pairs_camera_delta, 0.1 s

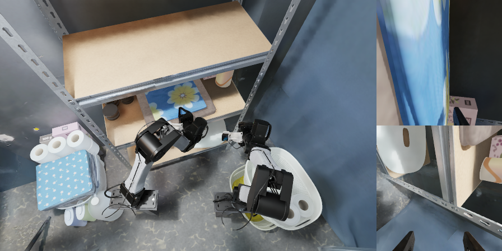R 258 16 977, -9 -35 93, -7 -93 -36, 55. L -38 -72 1025, -38 -72 58, -4 -61 -79, 35. Camera 1549, 0 -47 -88

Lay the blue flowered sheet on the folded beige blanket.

R: position x=+0 y=+0 z=+0 rotation rx=+0.0 ry=+0.0 rz=-0.1 grip=+1 | L: position x=+12 y=+22 z=-18 rotation rx=+0.4 ry=+1.6 rz=+1.8 grip=+1
